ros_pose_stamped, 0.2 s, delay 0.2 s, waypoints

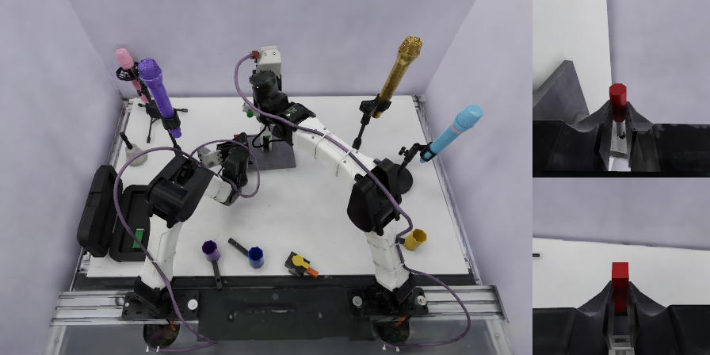R 528 18 290, 96 9 -26, 9 -100 0, 14. L 512 99 89, 97 18 -19, 19 1 98, 15. Camera -157 12 948, 51 1 -86, -1 -100 -1
right_pose: {position: {x: 0.5278, y: 0.0181, z: 0.2899}, orientation: {x: -0.791, y: -0.038, z: -0.610, w: 0.028}}
right_gripper: {position: 0.0141}
left_pose: {position: {x: 0.5122, y: 0.0990, z: 0.0888}, orientation: {x: 0.501, y: 0.586, z: 0.494, w: 0.401}}
left_gripper: {position: 0.0152}

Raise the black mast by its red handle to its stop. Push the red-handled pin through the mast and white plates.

right_pose: {position: {x: 0.5253, y: 0.0208, z: 0.2882}, orientation: {x: -0.791, y: -0.040, z: -0.609, w: 0.028}}
right_gripper: {position: 0.0000}
left_pose: {position: {x: 0.5159, y: 0.0800, z: 0.0906}, orientation: {x: 0.493, y: 0.587, z: 0.498, w: 0.406}}
left_gripper: {position: 0.0000}
